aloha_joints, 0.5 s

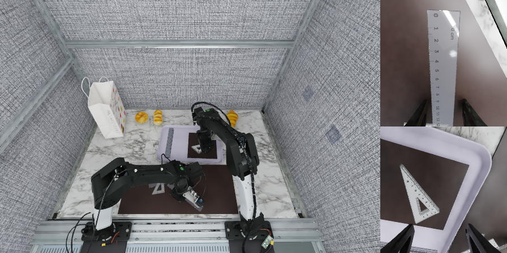R joints 25 123 107 -73 1 103, 383 -133 84, 0 -1 -100, -98 -20 0, 69. L joints -63 112 73 -47 7 64, 145 -26 17, -8 -10 -99, -80 61 0, 43. Camera -126 -52 876, 64 0 -77, -1 -100 0
[-1.102, 1.957, 1.266, -0.821, 0.114, 1.116, 0.46, 0.428, 2.153, 1.872, -1.281, 0.009, 1.789, 0.74]

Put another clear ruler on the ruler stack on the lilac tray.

[-1.102, 1.968, 1.254, -0.794, 0.117, 1.116, 0.18, 0.428, 2.153, 1.872, -1.281, 0.009, 1.789, 0.75]
